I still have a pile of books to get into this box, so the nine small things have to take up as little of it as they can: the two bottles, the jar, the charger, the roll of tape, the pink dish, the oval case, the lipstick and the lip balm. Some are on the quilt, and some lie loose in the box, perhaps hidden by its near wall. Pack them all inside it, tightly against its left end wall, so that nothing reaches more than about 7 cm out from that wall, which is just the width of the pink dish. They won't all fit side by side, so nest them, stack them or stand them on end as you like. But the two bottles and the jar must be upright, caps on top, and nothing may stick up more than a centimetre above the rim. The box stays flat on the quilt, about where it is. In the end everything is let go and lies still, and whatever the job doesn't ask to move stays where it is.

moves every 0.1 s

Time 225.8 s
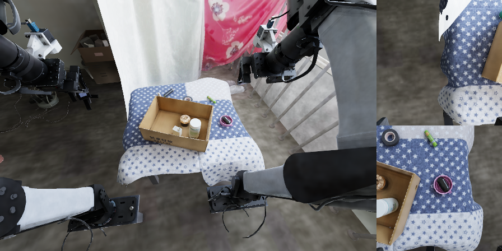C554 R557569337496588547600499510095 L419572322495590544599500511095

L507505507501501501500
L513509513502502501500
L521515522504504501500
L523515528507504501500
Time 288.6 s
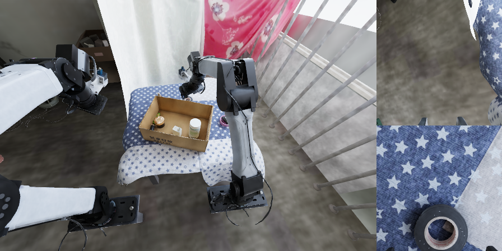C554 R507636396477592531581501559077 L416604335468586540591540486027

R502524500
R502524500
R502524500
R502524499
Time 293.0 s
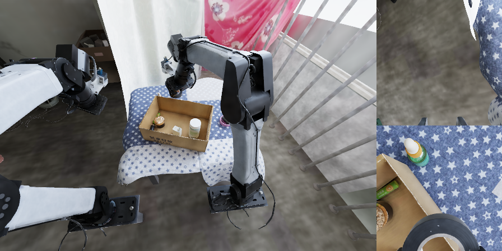C554 R491612370477594526574499567059 L416604335468586540591540486027

R470498468503496502490
R468497472505497503490
R468500475506497504490
R476496486506499504490
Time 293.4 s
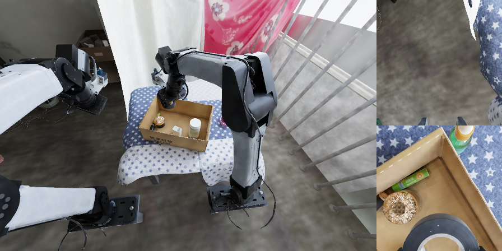C554 R484618358477595523569499572059 L416604335468586540591540486027

R477501490505500504490
R476506493505502504490
R474513489505502504490
R476509490504501504490
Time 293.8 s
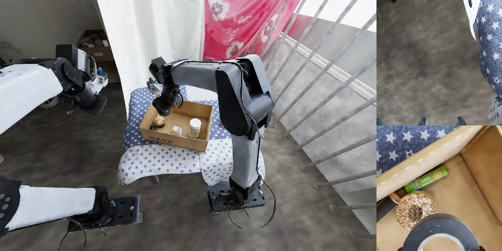C554 R479624352477595523568499573059 L416604335468586540591540486027

R478508496505502504490
R482506504505503504490
R484510505505503504490
R485512502503502503490
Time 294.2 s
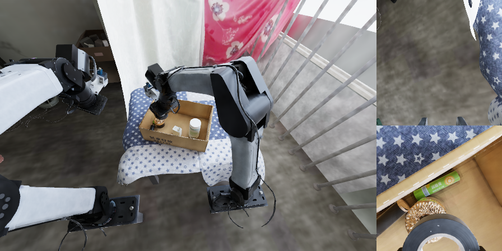C554 R476628351475593525569499573059 L416604335468586540591540486027

R486514501502502502490
R487512502
R489509502
R490508501
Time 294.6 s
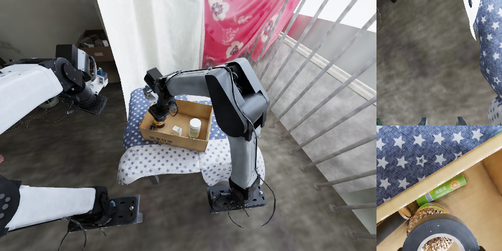C554 R474631351474593526569499572059 L416604335468586540591540486027

R490508501501500502490
R490510500
R489512499500499502490
R489509499
